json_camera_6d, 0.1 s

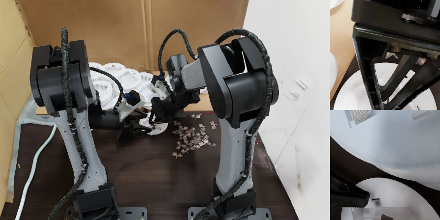R -33 34 894, -53 47 70, 80 1 60, 18. L -59 39 885, 88 9 46, 26 73 -63, 55. Camera 719, -1 -66 -75
{"right": {"position": [-0.033, 0.034, 0.894], "rotation": [-0.277, -0.881, 0.383, 0.799, 0.010, 0.602], "gripper": 0.018}, "left": {"position": [-0.059, 0.039, 0.885], "rotation": [0.393, -0.678, -0.621, 0.260, 0.730, -0.632], "gripper": 0.055}}

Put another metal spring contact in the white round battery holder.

{"right": {"position": [-0.029, 0.018, 0.880], "rotation": [-0.270, -0.888, 0.371, 0.796, 0.011, 0.606], "gripper": 0.017}, "left": {"position": [-0.063, 0.048, 0.892], "rotation": [0.439, -0.678, -0.589, 0.262, 0.724, -0.638], "gripper": 0.055}}
